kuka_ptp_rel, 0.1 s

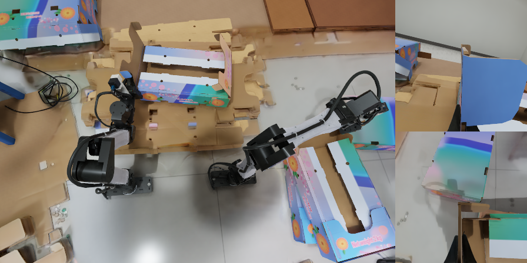R joints -70 91 88 -43 5 14, 142 -649 264, 17 -68 -71, -99 -13 -11, 3. L joints -8 84 24 69 -2 -14, 405 179 246, 98 -10 15, -14 -96 25, 3. Camera -151 -29 1017, 36 -6 -93, -8 -100 3

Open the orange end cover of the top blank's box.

R: PTP_REL {A1 2.17, A2 1.03, A3 0.74, A4 -0.54, A5 3.52, A6 -0.43}
R: GRIP(0.0)
L: GRIP(0.0)
